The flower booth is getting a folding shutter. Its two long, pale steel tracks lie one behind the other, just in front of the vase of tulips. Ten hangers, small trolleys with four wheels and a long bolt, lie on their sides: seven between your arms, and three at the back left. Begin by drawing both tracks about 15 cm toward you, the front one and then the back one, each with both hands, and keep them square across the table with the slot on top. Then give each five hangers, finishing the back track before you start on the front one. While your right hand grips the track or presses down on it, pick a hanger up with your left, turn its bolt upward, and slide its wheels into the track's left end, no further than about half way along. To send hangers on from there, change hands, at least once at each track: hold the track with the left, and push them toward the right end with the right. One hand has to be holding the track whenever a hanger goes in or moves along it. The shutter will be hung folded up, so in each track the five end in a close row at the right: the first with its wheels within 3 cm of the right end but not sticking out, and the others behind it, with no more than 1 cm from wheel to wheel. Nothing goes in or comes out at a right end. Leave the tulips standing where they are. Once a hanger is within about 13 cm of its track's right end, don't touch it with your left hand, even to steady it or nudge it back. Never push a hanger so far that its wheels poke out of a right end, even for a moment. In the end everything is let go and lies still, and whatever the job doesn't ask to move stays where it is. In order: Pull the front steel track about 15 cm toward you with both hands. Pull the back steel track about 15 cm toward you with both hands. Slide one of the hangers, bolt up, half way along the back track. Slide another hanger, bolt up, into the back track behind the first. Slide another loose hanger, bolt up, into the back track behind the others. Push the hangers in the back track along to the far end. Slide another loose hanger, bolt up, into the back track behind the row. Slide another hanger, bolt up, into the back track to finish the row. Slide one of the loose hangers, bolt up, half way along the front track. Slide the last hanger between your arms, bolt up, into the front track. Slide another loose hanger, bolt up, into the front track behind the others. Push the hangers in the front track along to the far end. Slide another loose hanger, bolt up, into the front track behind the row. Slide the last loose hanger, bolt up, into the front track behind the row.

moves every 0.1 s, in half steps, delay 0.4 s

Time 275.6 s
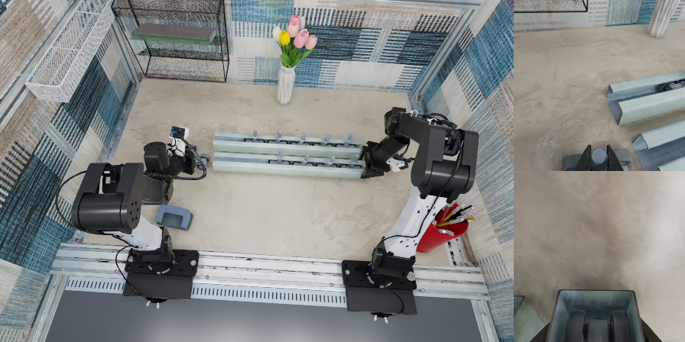C560 R592712375471596504494502400055 L451699387535539585593493465011

R500508500 L516508505496490498490
R502508500 L519508511496492496490
R502508500 L517508509496484494490
R502508500 L507510508496472496490
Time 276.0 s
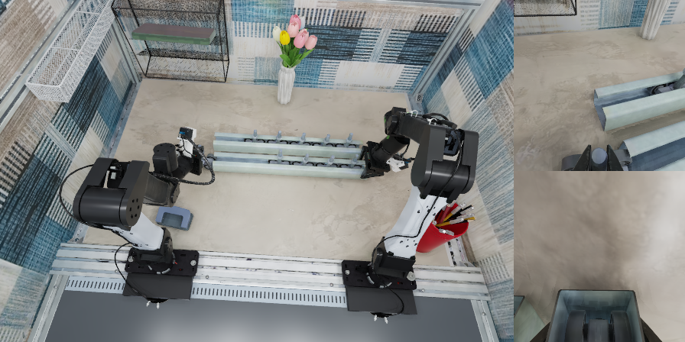C560 R592712375471596504494502400055 L456699387536537585593493464011

R502508500 L504510502496462496490
R502508500 L504510496496458496490
R502508498 L513512493496466496490
R502508498 L512510495496470498490
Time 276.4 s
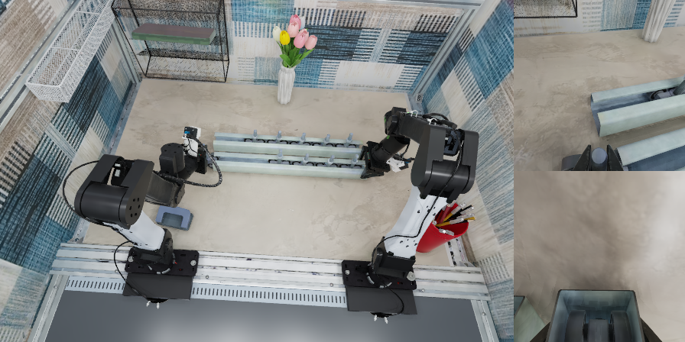C560 R592712375471595504494502400055 L459698388532537587595494468011

R502508498 L512510499496476500490
R502508498 L518510501496484502490
R502508498 L524506500496490502490
R502508498 L528502498496492502490
